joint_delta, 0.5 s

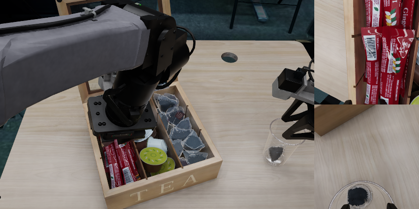R joints -19 89 62 -62 -33 -93, 281 -221 104, 18 53 -83, 96 -27 4, 39. L joints -35 94 75 -77 -16 -53, 243 121 117, 7 31 -95, 30 -91 -27, 28. Camera -54 49 552, 66 -2 -75, -1 -100 1

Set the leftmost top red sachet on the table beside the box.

R507489600371513512489 L504511420595501504499
